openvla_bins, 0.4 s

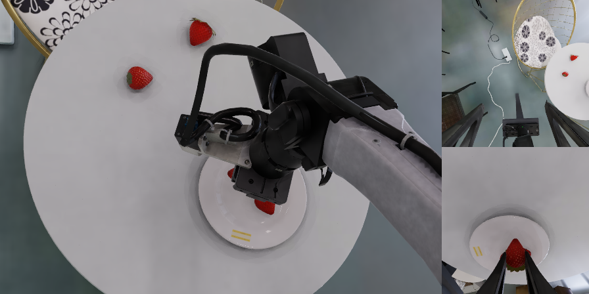R 35 35 711, -28 27 92, 25 -91 34, 25. L -352 -253 400, -8 -15 98, 92 37 14, 92. Camera 700, 26 -31 -91

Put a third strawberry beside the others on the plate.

126 130 134 124 128 127 70 128 128 128 128 128 128 255
